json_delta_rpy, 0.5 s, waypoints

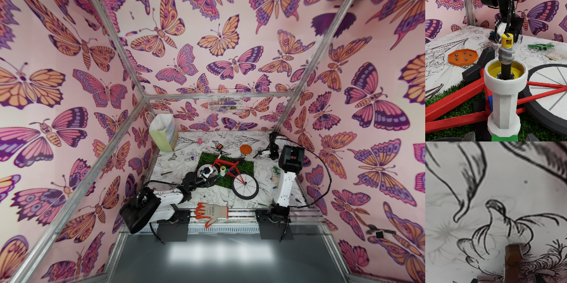R 424 -447 14, -6 -29 -96, 99 -16 -1, 38. L 218 42 153, 49 -86 -15, -87 -49 -1, 37. Camera -116 49 883, 64 1 -77, 0 -100 -2

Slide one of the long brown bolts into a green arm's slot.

{"right": {"position": {"x": 3.0, "y": -5.0, "z": -0.1}, "rotation": {"roll": -0.5, "pitch": -0.9, "yaw": -0.4}, "grip": 0.41}, "left": {"position": {"x": 0.0, "y": 0.0, "z": 0.1}}}
